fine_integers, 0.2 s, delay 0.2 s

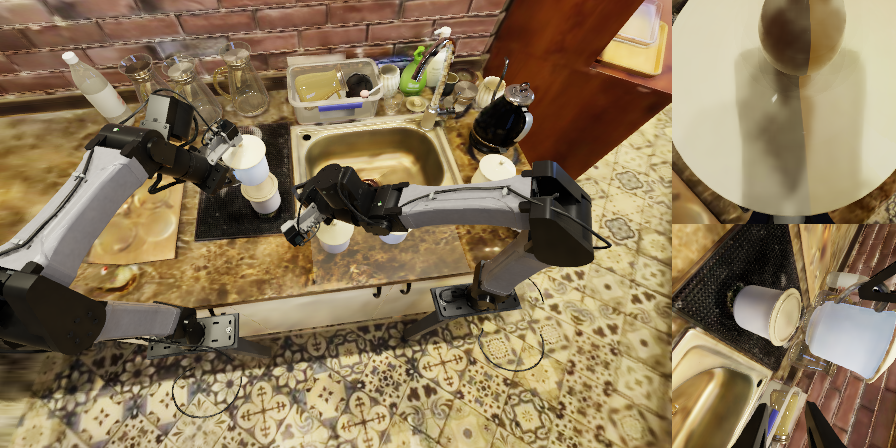R 257 55 188, 62 61 -50, 25 45 86, 29. L 306 218 209, 34 -32 -89, -69 -73 0, 16. Camera -119 16 761, 45 -5 -89, -13 -99 -1
25747,5531,18793,7546,22623,12319,2911,30579,21752,20883,26869,-10653,6618,1601

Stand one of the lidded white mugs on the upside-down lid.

25767,5567,18880,7557,22592,12364,3043,31505,21539,19720,26962,-10707,7317,0
